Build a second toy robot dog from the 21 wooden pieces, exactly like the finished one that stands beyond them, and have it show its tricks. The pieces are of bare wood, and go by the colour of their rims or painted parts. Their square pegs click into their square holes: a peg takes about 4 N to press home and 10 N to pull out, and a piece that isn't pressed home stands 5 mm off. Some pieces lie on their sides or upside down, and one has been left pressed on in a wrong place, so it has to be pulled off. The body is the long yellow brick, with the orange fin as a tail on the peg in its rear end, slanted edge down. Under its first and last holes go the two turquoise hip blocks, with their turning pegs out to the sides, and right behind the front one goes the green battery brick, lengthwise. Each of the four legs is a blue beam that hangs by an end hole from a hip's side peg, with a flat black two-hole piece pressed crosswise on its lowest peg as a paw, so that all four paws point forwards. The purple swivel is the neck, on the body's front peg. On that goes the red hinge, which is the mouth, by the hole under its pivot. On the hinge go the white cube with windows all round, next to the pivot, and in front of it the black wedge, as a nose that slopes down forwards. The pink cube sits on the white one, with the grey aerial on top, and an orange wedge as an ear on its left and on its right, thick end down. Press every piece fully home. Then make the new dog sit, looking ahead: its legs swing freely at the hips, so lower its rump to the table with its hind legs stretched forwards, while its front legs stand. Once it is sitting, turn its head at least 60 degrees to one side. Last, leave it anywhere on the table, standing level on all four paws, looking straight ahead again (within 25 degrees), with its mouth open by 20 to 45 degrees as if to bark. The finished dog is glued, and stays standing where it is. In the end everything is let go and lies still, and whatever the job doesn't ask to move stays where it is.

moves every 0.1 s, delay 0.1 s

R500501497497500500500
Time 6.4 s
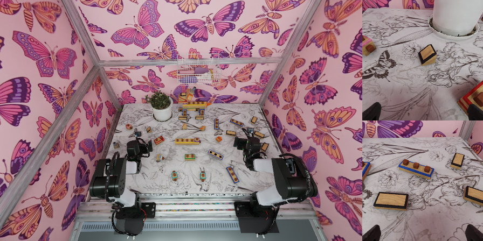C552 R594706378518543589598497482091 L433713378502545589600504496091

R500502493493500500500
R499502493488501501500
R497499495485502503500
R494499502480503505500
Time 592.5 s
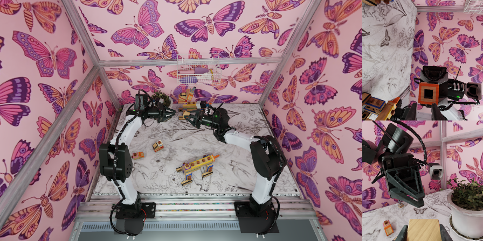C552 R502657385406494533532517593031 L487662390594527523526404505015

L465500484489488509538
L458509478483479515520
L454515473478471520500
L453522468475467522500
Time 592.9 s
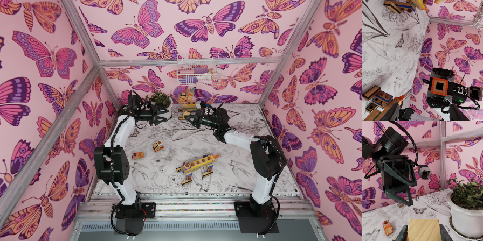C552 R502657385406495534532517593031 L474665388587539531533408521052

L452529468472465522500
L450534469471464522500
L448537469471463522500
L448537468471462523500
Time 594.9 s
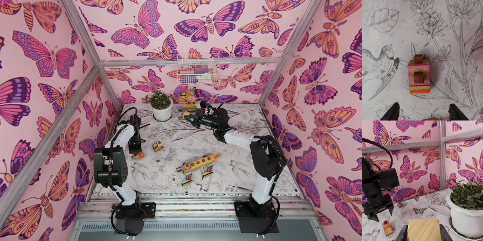C552 R502657385406495534532517593031 L423712355485599499483499599052

L494501490496497503500
L494501490496497503500
L494501489496497503500
L495500490496497503500
L496500491496498502500
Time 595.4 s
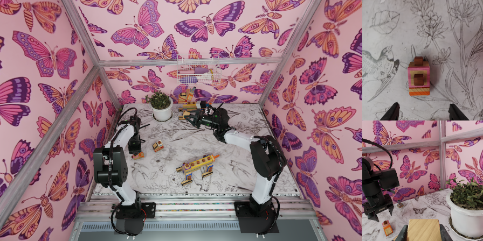C552 R502657385406495534532517593031 L422712354484599498482499598052

L498499493497499501500
L499499496
hold
hold
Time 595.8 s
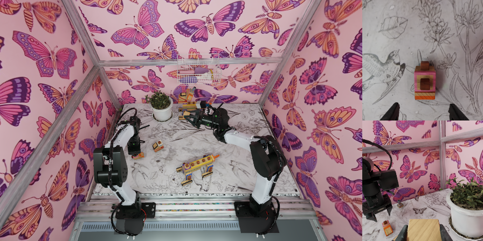C552 R502657385406495534532517593031 L422712352483598495481502598052

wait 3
L498507507502500500500
L496514512504500500500
L494524512504500500500
L494530510504501500500
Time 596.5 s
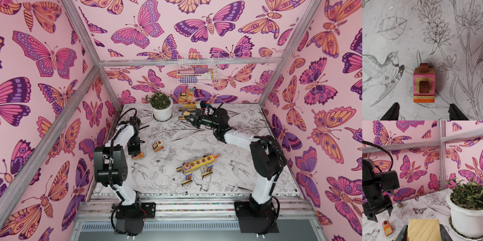C552 R502657385406495534532517593031 L421714353483598494480502598052

L496528506503501500500
L497524505502502500500
L499516504
L499511503501502500500
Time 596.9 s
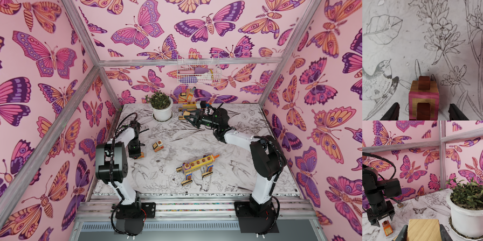C552 R502657385406495534532517593031 L420722352483598493478503598052

L500506503
L499504504
L499502503
L499501503
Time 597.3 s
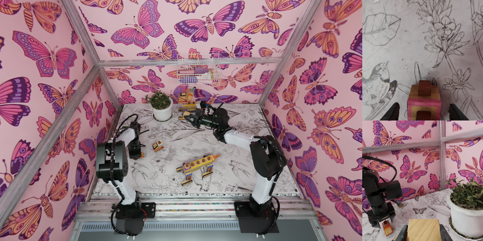C552 R502657385406495534532517593031 L419724352483598493478503598052

L500501503
L500501503
L500501502
hold
hold
